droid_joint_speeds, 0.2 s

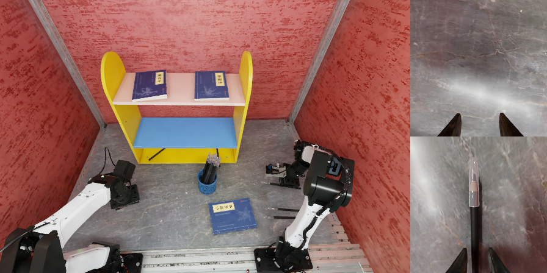R joints -22 109 66 -50 -12 -100, 305 -394 22, 4 20 -98, 98 -21 0, 23. L joints -12 69 40 -49 -7 -31, 218 281 75, 22 8 -97, 33 -94 -1, 41. Camera -125 -22 855, 66 -2 -75, -3 -100 0

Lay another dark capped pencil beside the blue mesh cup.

[0.00, 0.02, -0.04, 0.05, 0.00, 0.00, 0.76, 0.00, 0.00, 0.00, 0.00, 0.00, 0.00, 0.55]
